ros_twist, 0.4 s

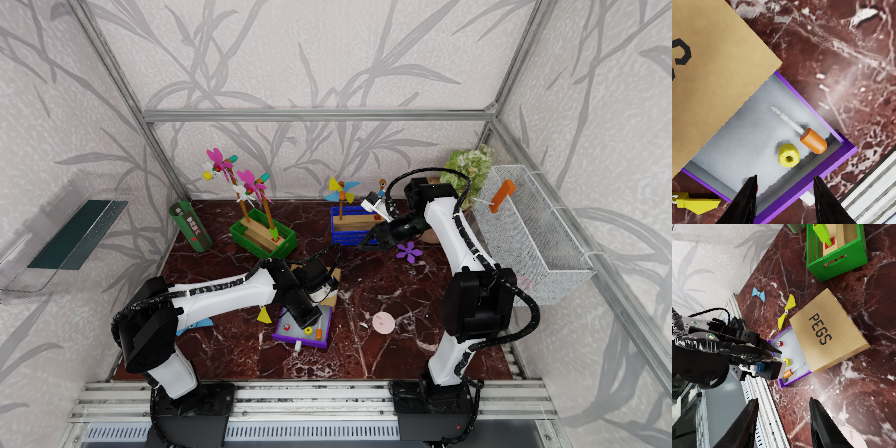R 308 -138 269, -5 81 -58, 64 -42 -65, 37. L 189 16 93, 7 -17 -98, -81 -59 4, 38. Camera -134 -61 878, 65 0 -76, -1 -100 0

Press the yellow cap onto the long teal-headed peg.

right_twist: {linear: {x: 0.000, y: 0.000, z: 0.000}, angular: {x: 0.00, y: 0.00, z: 0.00}}
right_gripper: {position: 0.037}
left_twist: {linear: {x: -0.013, y: -0.005, z: -0.027}, angular: {x: 0.06, y: 0.03, z: -0.03}}
left_gripper: {position: 0.039}
